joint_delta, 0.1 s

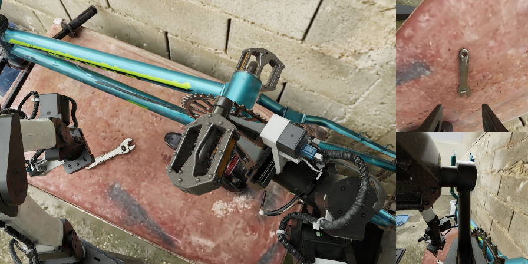R joints 19 79 52 43 -64 11, 289 25 562, 12 98 13, 99 -13 7, 14. L joints 34 102 33 -15 4 -110, 212 360 127, 13 1 -99, 58 81 8, 46. Camera 96 -27 1075, 30 15 -94, 46 -89 0

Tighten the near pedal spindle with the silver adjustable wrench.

R500500500500500500486 L494580535541475488501
